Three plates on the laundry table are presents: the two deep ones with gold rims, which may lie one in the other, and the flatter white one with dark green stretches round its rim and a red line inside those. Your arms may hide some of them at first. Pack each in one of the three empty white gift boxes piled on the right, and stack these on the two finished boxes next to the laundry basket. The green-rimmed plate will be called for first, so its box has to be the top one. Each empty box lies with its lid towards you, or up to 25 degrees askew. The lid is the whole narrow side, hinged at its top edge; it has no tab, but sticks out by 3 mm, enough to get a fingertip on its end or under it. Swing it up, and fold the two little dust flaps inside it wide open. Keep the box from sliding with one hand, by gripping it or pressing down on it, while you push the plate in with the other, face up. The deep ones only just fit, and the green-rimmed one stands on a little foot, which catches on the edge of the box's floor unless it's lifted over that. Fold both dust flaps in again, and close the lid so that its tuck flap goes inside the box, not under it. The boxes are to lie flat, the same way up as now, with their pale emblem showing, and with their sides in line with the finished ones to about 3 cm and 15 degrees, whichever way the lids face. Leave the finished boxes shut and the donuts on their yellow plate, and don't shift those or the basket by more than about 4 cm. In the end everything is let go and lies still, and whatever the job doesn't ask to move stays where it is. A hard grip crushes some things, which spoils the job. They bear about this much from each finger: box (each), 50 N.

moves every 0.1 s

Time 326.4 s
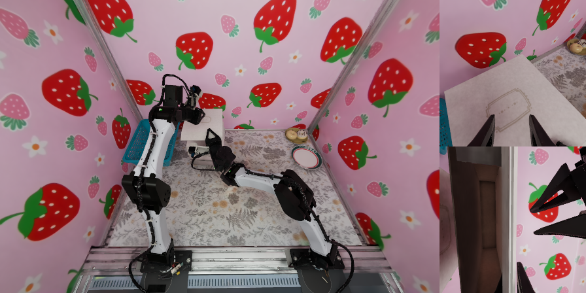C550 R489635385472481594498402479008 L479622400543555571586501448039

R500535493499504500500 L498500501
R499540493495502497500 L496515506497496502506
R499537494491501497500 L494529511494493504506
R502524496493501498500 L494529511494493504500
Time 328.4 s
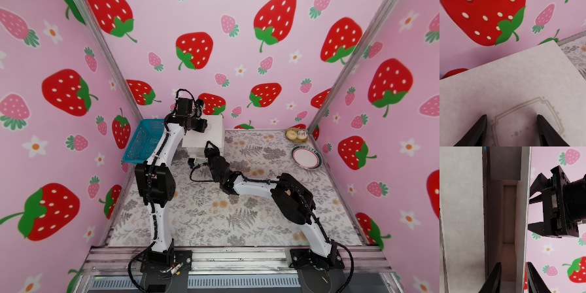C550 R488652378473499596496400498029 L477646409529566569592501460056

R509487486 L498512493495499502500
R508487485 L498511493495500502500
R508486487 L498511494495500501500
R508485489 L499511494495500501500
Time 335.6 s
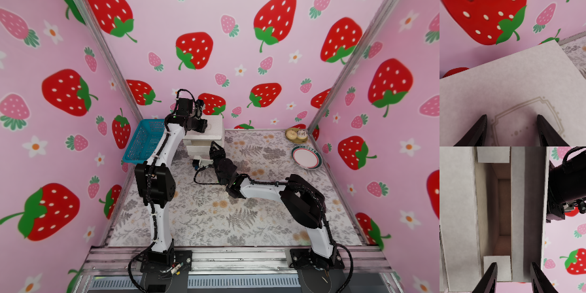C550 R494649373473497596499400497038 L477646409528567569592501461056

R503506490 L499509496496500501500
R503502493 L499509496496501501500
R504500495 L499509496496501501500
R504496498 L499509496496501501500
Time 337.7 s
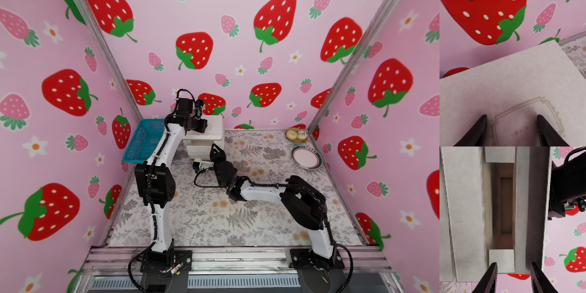C550 R495650371474498597498400497043 L477646409528567569592501461056

R500501500500499500521 L499509496496501501500
R499501500500499500511 L499509496496501501500
L499509496496500501500
L499509496496501501500
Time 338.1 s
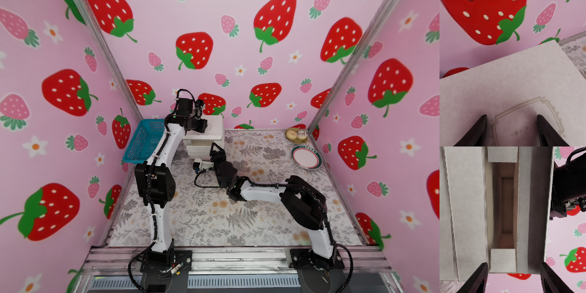C550 R495650371474498597498400497058 L477646409528567569592501461056

L499509496496501501500
R500499501500500500520 L499509496496501501500
R499499501500500500520 L499509496496500501500
R498500504500500500510 L499509496496501501500
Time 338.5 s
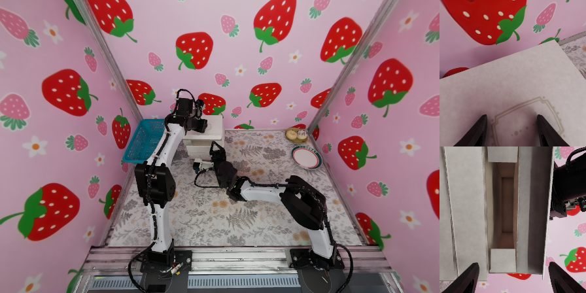C550 R495650371474498597498400497078 L477646409528567569592501461056

R496500507 L499509496496500501500
R494500510500499500493 L499509496496500501500
R493500511500499500493 L499509496496501501500
R494504511499500499495 L499509496496500501500
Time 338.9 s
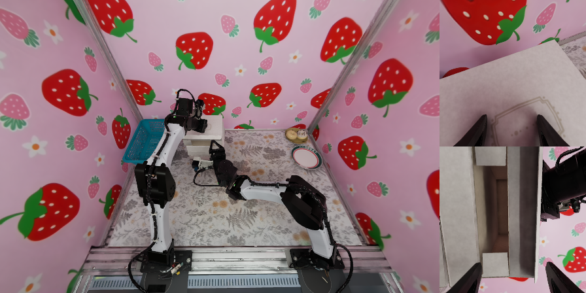C550 R494647372473496596500400496071 L477646409528567569592501461056

R495510513498500497492 L499509496496500501500
R493514514498500497493 L499509496496500501500
R493517512497500496500 L499509496496500501500
R493519513497500496500 L499509496496501501500
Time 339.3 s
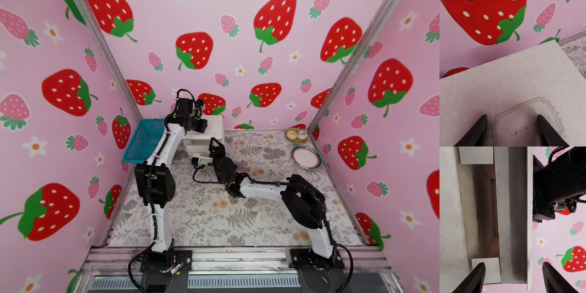C550 R493645374474494596501400495064 L477646409528567569592501461056

R494520512497501496500 L499509496496500501500
R494519511497501496500 L499509496496501501500
R495519510497501496500 L499509496496501501500
R496519508497500496500 L499509496496500501500
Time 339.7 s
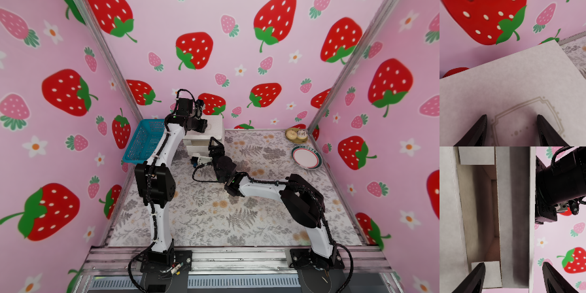C550 R493645375474495596501400495064 L477646409528567569592501461056

R496519508497500497500 L499509496496501501500
R496519507497500497500 L499509496496501501500
R496519507497501497500 L499509496496500501500
R497518506497500497500 L499509496496500501500
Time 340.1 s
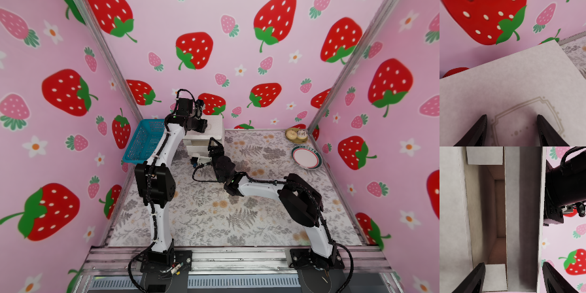C550 R492648376474497596499400496064 L477646409528567569592501461056

R498512504 L499509496496501501500
R500503502 L499509496496500501500
L499509496496500501500
R499497499 L499509496496501501500
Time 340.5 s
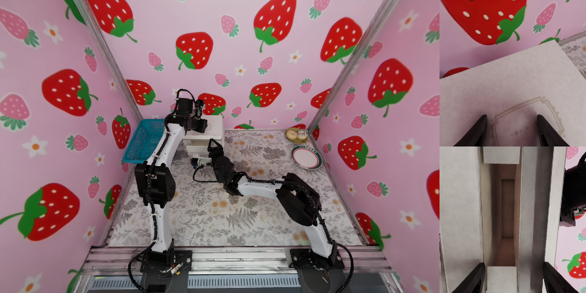C550 R492650377474499596498400498064 L477646409528567569592501461056

R499498499 L499509496496501501500
L499509496496500501500
L499509496496500501500
L499509496496501501500
L499509496496501501500
L499509496496500501500
L499509496496501501500
L499509496496501501500
R503496493501501501491 L499509496496501501500
R506494486501502501491 L499509496496501501500
R511493473501501500483 L499509496496501501500
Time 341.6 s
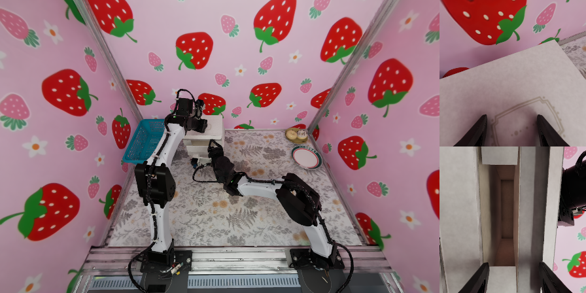C550 R492651376474499596498400498053 L477646409528567569592501461056

R514493460500499498487 L499509496496501501500
R514486467500499500493 L499509496496500501500
R520474474497495504500 L498511494495501501500
R527474479493492507500 L498514492493500501500
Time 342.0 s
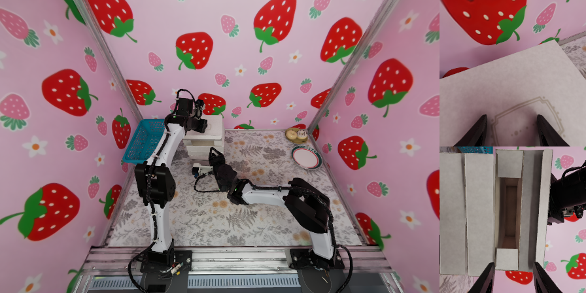C550 R494650365469502595496400501043 L477646409528567569592501461056

R536480481488488507500 L498507490491501501500
R537483484485485507500 L498500488489500502500
R535490491484484507500 L500486493492501501500
R531497494483483506500 L503472503499502499500
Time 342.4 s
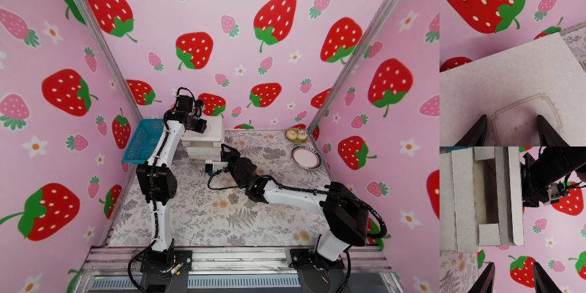C550 R506641363457508590506401512043 L476646406526575561592500462056

R521506494485486503500 L504468507504502498500
R516510493485486501500 L506454507512503494500
R514511492485486501500 L506438507519505491500
R517509493485485502500 L508424509524506488500
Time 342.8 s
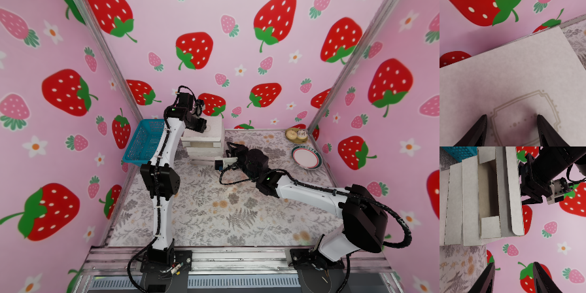C550 R511641364446517583508403525043 L477646404526578557592498460056

R516506494489489501500 L509424509524506489500
R509506491492492500500 L507425510525505490500
R502508488495494499500 L504427512525503492500
R501507489496496499500 L503428513525503492500
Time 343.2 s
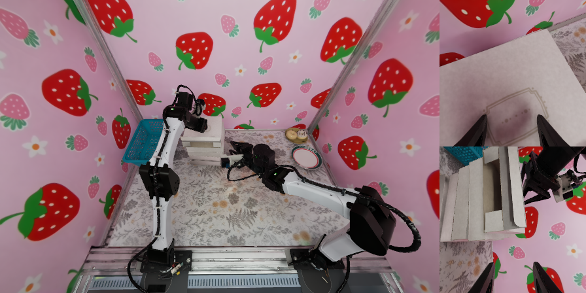C550 R514641365441522578507406532043 L478644403530577556591495458056

R504504491497498500500 L503429514525502493500
R514498498496498502500 L504418508527504492500
R514496499497499502500 L504421508527503492500
R511496501 L504428510525503493500
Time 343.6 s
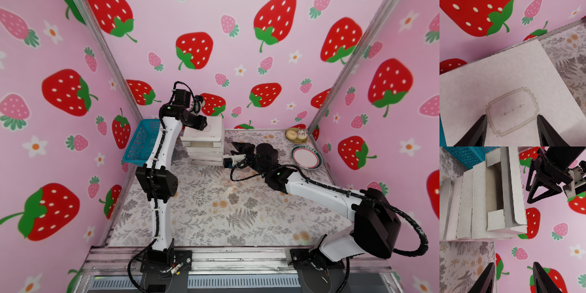C550 R516640364439523576508407535043 L478637401533573560590494457056

R515494505498499502500 L504426506525504493500
R521493509496498503500 L505425502525505492500
R521492509496499503500 L504429503524505493500
R512491504488502515500 L504425492528505492500
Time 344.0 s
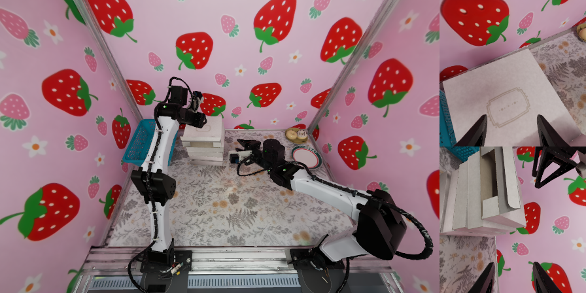C550 R522640367439524575511409539043 L479630399537569562589494454056

R501492498479505526500 L505428483531506491500
R498494497473507534500 L505430478532506490500
R499493498479506526500 L505426494533505491500
R499492499478507529500 L506429496533505491500
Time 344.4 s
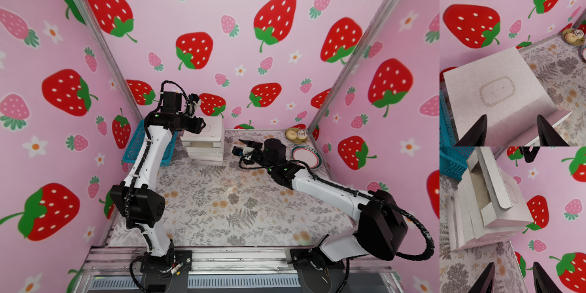C550 R522640366438525574536425556043 L479624387543561567587494451056

R500492500475509532500 L505443489530506491500
R500492500471510537500 L504455476526506491500
R500492500478508529500 L504448485526505492500
R500492500476509531500 L505442485529506492495
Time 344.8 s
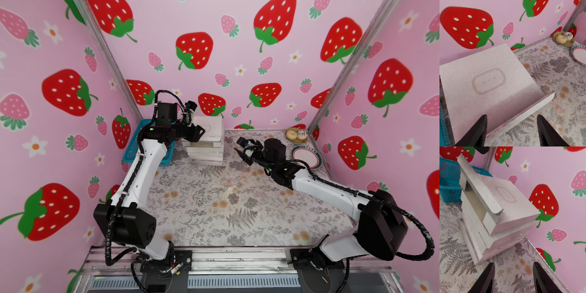C550 R522640366437525574560455566043 L479625377547556568585493447055

R500492500473510534500 L506447482530506491495
R501492500470511538500 L506458474528506491500
R499493511475505527500 L506463475528506491500
R497494522482499515500 L507465479530506490500
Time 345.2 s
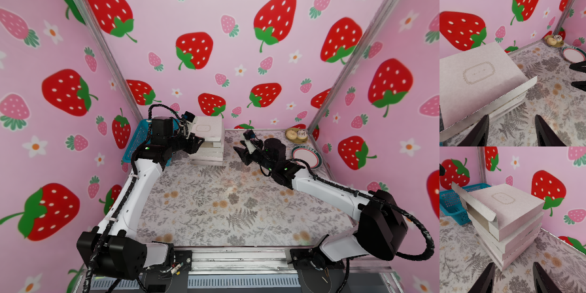C550 R522638367436525572573492568043 L479628365552548570582494443052

R494495532488494506500 L507472481529506490500
R494502539491494500500 L507479488527506490500
R493509537492494497500 L507482494527506490500
R492509536494494496500 L508484498527506490500
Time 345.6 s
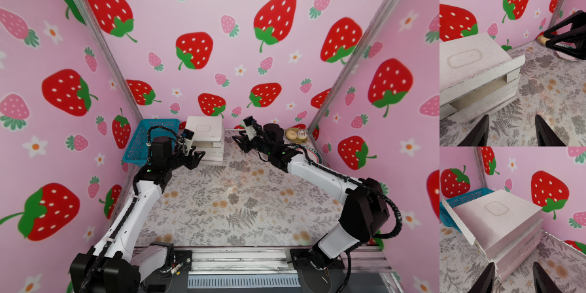C550 R520636379432528568571501571043 L480639357557542571580492440052

R494507527496495496500 L507476502526505491500
R490506528497496496500 L507475506527505491500
R484507529498495495500 L507476510529505490500
R479507535498495495500 L506486509529506490500
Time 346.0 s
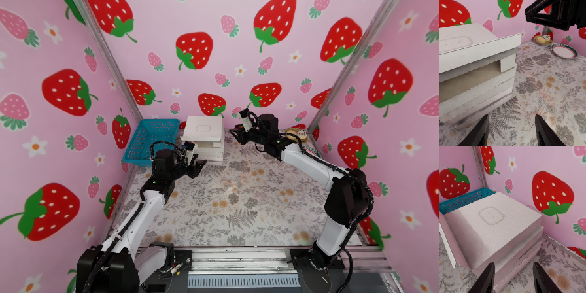C550 R516634389430531564568502573043 L481650354561535571577491437052

R474512533497495494500 L507490511529506490500
R471515530496495493500 L507489515531507490500
R470516525497495493500 L507486517532507490500
R466520520497495493500 L509471527529505492491
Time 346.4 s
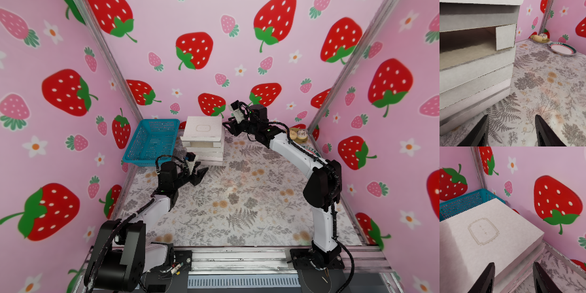C550 R508634400429533562566502575043 L483666356566529570575489434050

R461525514496493493500 L511456536527503494491
R460526511496493494500 L512446540525502495482
R474529507496495493500 L517443546524501495482
R488529503495497492500 L521447545522501496482
